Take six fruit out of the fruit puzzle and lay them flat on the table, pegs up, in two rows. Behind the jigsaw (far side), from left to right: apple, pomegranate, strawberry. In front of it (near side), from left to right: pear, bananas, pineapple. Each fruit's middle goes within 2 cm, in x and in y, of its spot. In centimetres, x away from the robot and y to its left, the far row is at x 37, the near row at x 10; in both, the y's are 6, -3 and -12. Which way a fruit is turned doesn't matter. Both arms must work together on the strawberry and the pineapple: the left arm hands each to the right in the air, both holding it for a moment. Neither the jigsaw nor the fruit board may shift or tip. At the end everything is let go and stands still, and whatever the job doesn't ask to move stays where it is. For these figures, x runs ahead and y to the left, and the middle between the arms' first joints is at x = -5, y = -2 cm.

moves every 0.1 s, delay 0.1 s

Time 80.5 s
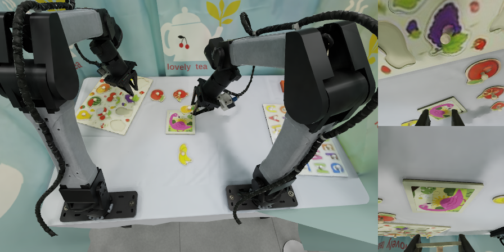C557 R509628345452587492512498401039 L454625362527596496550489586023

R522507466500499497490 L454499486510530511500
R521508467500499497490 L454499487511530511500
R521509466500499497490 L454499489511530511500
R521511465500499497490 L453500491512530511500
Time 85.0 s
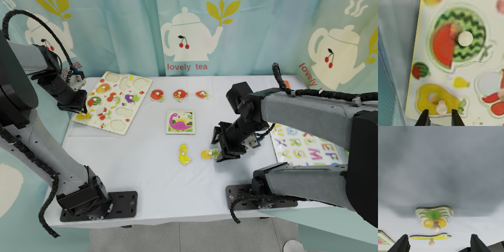C557 R526638312459591492515498401062 L407638350499599515600501498023

R499491505 L502511499498500498500
R499493505 L501509500
R498493505 L501509499
R498493506 L502508499
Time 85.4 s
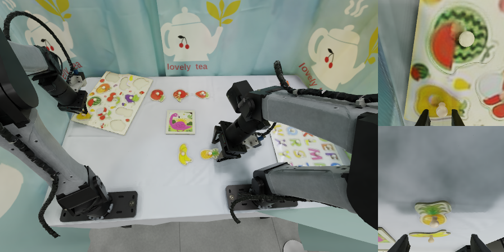C557 R526637311460591491515497401062 L406639350499599514600501498023

R498494505 L502508499
R499496503 L502505499
L502503500
hold
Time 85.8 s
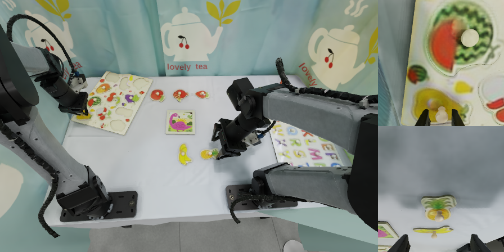C557 R525635313459591493515499401062 L406641350500599513600500498023

hold
hold
R501494501 L502500500499500500482
R502489502 L502500500499500500482
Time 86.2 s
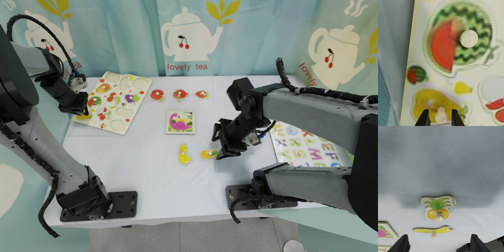C557 R526635312459591493515499401062 L407641350500599513600500498019

R506481503 L502500500499500500492
R510479503 L501500500500499500495
R509485499 L501500499500499500495
R512486497 L500489501500500500495
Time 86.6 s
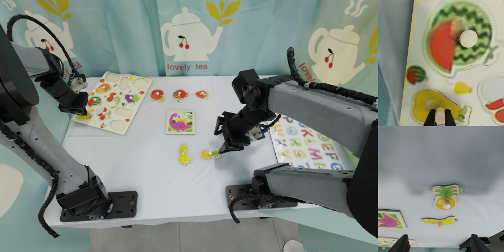C557 R527629316459591496513501401062 L407641350501599513600500498011

R514484497497498500500 L499479502
R514484499 L499476503
R511487499 L498474504
R506495494497497500500 L499480503
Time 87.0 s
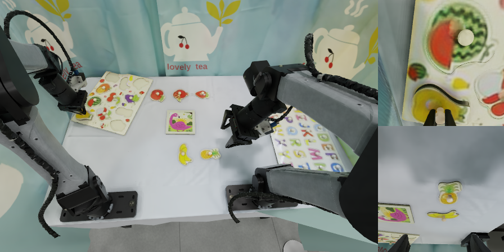C557 R532623317459591497512502401062 L407639350501599511600499498011

R502499493497497500500 L499483502
R500501494497498500500 L498484504
R499501497 L497484505503499502490
R499501498 L497484506504500502490
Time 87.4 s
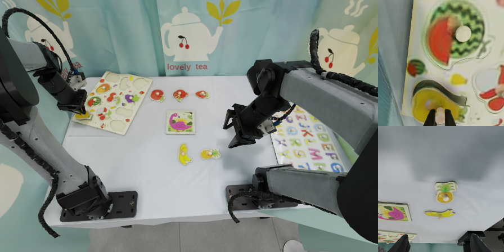C557 R533622316459591495514500401062 L407638349502600509600498498011

L497484507504499502490
L497485506504499502490
L498489505503499502490
L499495502
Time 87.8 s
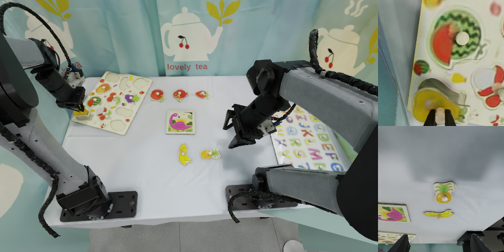C557 R533623316460591493514499401062 L406635351501599512600499498011

hold
hold
hold
hold
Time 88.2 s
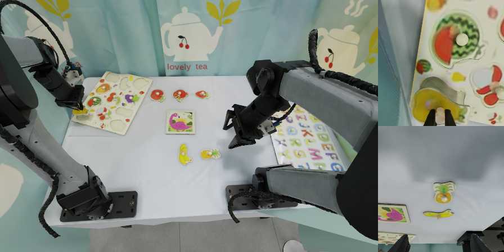C557 R533623316460591493514499401062 L406634351501599513600500499011

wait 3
L512497492
L525493485
L529492482
L532493479
L533498476
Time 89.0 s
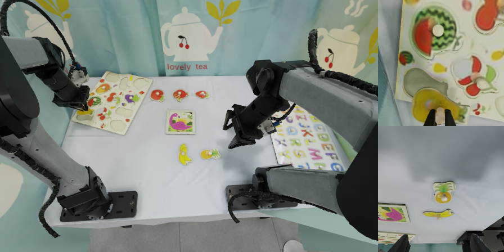C557 R533623316459591493514499401062 L413631348500599514600500497011

L538503472498498499490
L528503479
L527502480
L529503479
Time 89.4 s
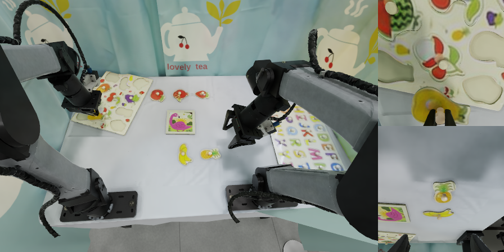C557 R533623316459591493515499401062 L425630342501599514600500496011

L535504473498498499490
L527503480
L526504479498497499490
L529506477498496500490
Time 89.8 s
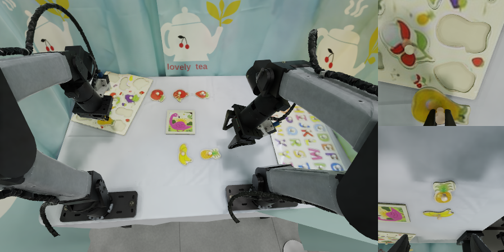C557 R533623316459591493515499401062 L435629336501599515600500495011

L535507472497497500490
L526505478498497500490
L523506478498495500490
L525508476497495501490
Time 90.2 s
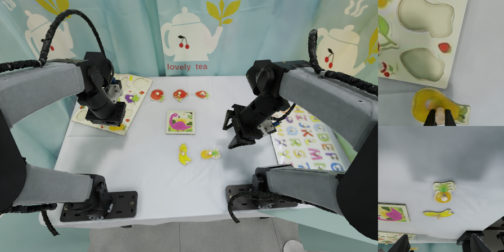C557 R533623316459591493515499401062 L446629331502599515600499494011

L532509472497496501490
L524508478498496501490
L521509478498494501490
L523510477498494501490
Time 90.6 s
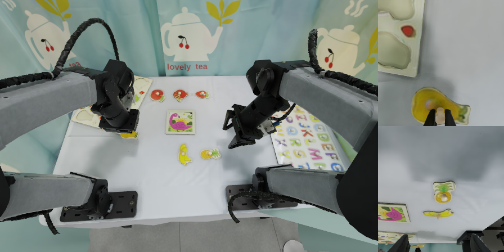C557 R533623316459591493515499401062 L456630325502599515600499493011

L530511473498495502490
L521509479498495501490
L519511481499493502490
L518513482499493502490
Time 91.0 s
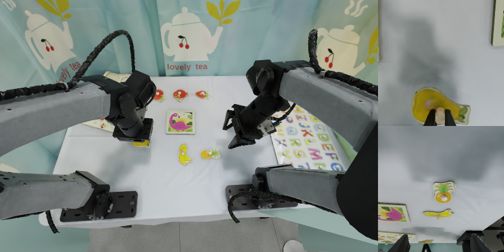C557 R533623316459591493515499401062 L466632318502599514600499493011

L521515481499495502490
L518514484499494502490
L509513490499494503490
L505515493499494503490
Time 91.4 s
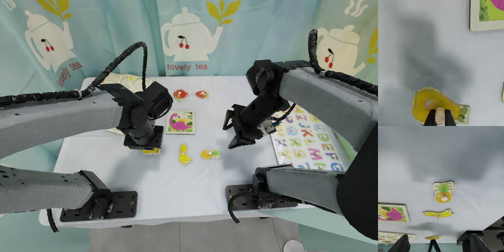C557 R533623316459591493515499401062 L475634313503599513600498494011

L502517494500496503490
L501518494500497503490
L500517495500498503490
L500515497500498503490
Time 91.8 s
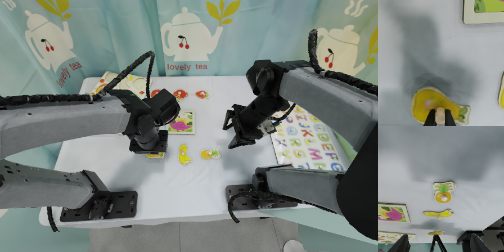C557 R533623316459591493515499401062 L477636311502599513600498497011

L498512498500498503490
L496513498499498503490
L494515498499499503490
L493516497499499504490
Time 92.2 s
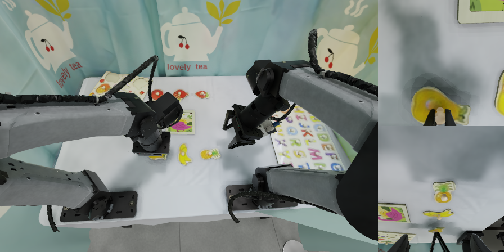C557 R533623316459591493515499401062 L479638311503599514600498498011

L493514497499499504490
L494510498499499503490
L494508499
L493508498499500503490
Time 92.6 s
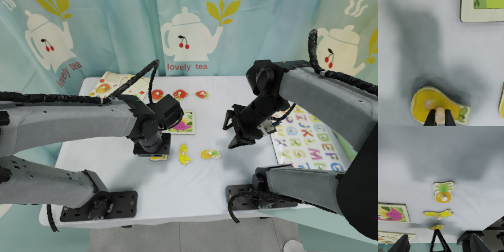C557 R533623316459591493515499401062 L479640311502599514600498498011

L493508497499500503490
L493507497499500503490
L495504499
L498502500
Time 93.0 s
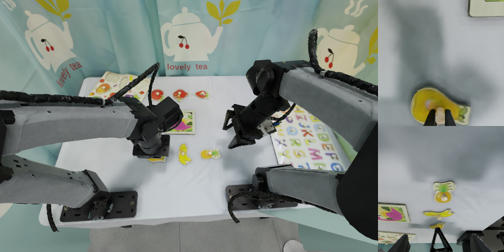C557 R533623316459591493515499401062 L478641310500599513600500498011

hold
hold
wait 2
L500500500500500500540
L500500500500500500540
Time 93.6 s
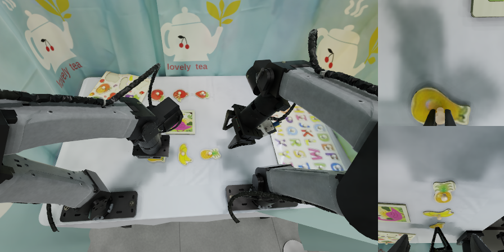C557 R533623316459591493515499401062 L477642310500599513600500499016

L500500500500500500538
L500500500500500500512
L500500500500500500506
hold
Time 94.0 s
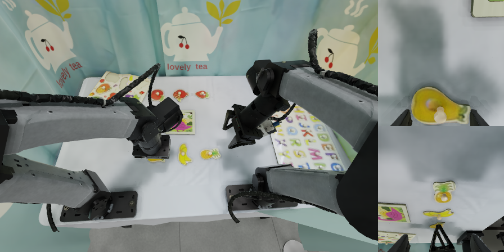C557 R533623316459591493515499401062 L477642310500599513600500499059

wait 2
L500489500
L500478500
L489464501
L480451503
L469456501
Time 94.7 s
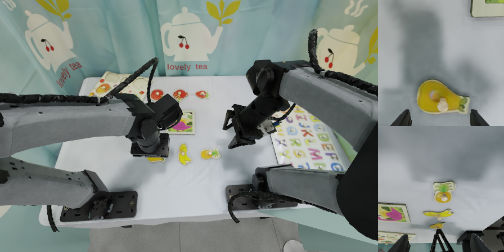C557 R533623316459591493515499401062 L476637310500599513600500499059

L466467497
L469479493497504502500
L477484493497505502500
L484484495498505500500
